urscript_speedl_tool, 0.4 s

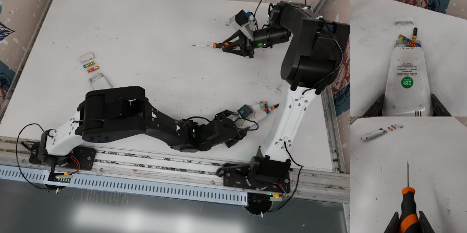R 176 633 523, -89 45 9, 14 7 99, 24. L 221 706 268, 77 43 47, 52 0 -85, 54. Camera 719, 0 93 38, 100 0 0

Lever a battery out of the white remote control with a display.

speedl(in_tool([-0.110, 0.005, 0.054, 0.04, 0.02, -0.05]), a=5) # right
rq_move(230) # right
speedl(in_tool([0.000, 0.006, 0.000, -0.03, 0.00, 0.00]), a=5) # left
rq_move(134) # left
